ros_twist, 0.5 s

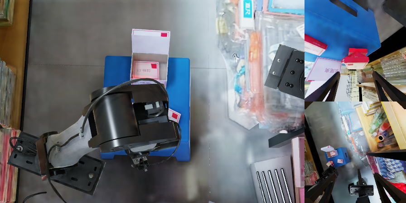R 277 -175 783, 46 0 -89, -1 -100 0, 92. L 164 139 348, 35 36 -86, -70 71 1, 77. Camera -9 0 1459, 22 7 -97, 34 -94 1

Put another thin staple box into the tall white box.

right_twist: {linear: {x: 0.000, y: 0.000, z: 0.000}, angular: {x: 0.00, y: 0.00, z: 0.00}}
right_gripper: {position: 0.092}
left_twist: {linear: {x: 0.002, y: -0.002, z: -0.051}, angular: {x: -0.06, y: -0.04, z: 0.01}}
left_gripper: {position: 0.078}
